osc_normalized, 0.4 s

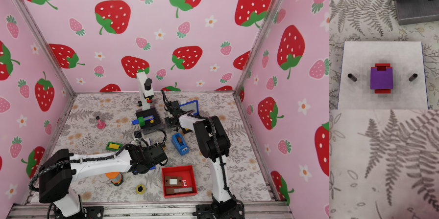R 488 -112 14, 54 18 -82, 31 -95 0, 23. L 249 43 108, 69 14 -71, 21 -98 0, 42. Camera -141 -67 884, 64 -1 -77, -2 -100 -1

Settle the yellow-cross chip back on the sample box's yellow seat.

[-0.014, -0.014, 0.207, 0.000, -0.001, 0.000, 0.63, 0.000, 0.000, 0.000, 0.000, 0.000, 0.000, 0.11]
